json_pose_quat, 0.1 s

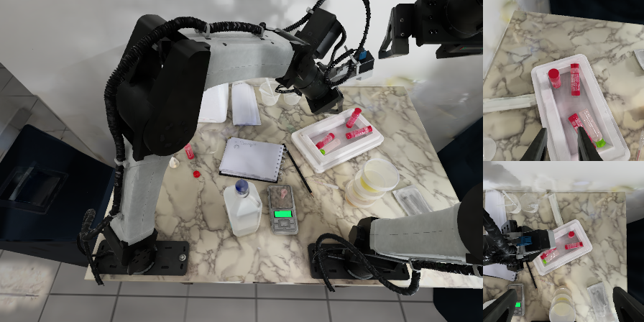R 282 -269 312, 47 1 -88, 2 -100 0, 94. L 339 -210 130, 13 -69 -71, -99 -17 -2, 30. Camera -83 6 560, 52 2 -86, 2 -100 -1
{"right": {"position": [0.282, -0.269, 0.312], "rotation": [0.004, -0.969, -0.010, -0.245], "gripper": 0.094}, "left": {"position": [0.339, -0.210, 0.130], "rotation": [0.238, 0.706, -0.598, 0.295], "gripper": 0.030}}

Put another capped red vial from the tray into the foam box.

{"right": {"position": [0.282, -0.269, 0.313]}, "left": {"position": [0.346, -0.253, 0.141], "rotation": [0.239, 0.702, -0.574, 0.347], "gripper": 0.031}}
